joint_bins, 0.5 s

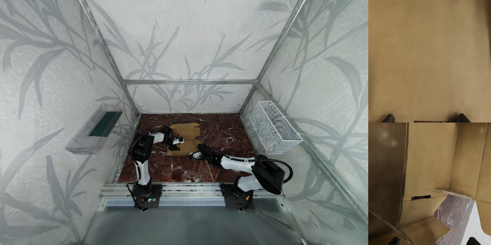R joints 51 82 32 7 23 -71, 278 -76 78, 73 26 -63, 59 24 77, 56. L joints -15 113 62 -24 40 68, 331 97 16, 1 -68 -74, -100 -1 0, 55. Camera -116 47 878, 64 0 -77, 0 -100 -1

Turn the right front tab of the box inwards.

130 141 139 129 130 130 157 128 128 128 128 128 128 155
